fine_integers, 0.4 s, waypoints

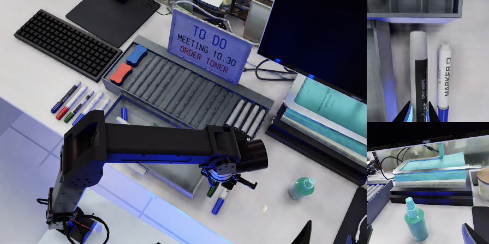R 241 -256 164, 98 19 -8, 18 -97 -17, 88. L 276 2 69, 16 -2 -99, -4 -100 1, 14. Camera 25 -26 867, 38 21 -90, 48 -88 0
24072,-25559,16441,-21370,-234,-19481,8760,27617,225,6856,31165,-542,2553,1362

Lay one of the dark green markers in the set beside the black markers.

24071,-25560,16452,-21356,-232,-19492,8760,28948,1355,8957,31260,-620,2482,336
